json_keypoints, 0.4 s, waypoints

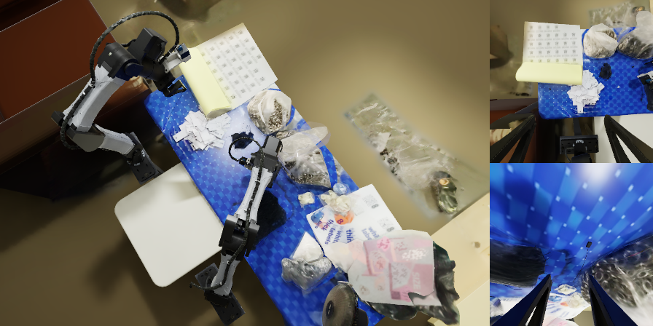R 398 -59 59, 17 -12 -98, 86 50 9, 52. L 282 350 314, 47 -1 -88, -3 -100 0, 93. Camera 185 -204 1256, 13 20 -97, 83 -56 0
{"right": {"points": [377.9, -45.3, 176.2, 367.1, -77.5, 55.5, 429.3, -41.1, 61.9]}, "left": {"points": [225.4, 352.1, 419.6, 280.0, 293.7, 313.7, 283.9, 406.9, 313.8]}}

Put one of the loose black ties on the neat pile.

{"right": {"points": [377.9, -42.5, 174.9, 366.7, -77.0, 55.1, 427.6, -39.5, 60.0]}}
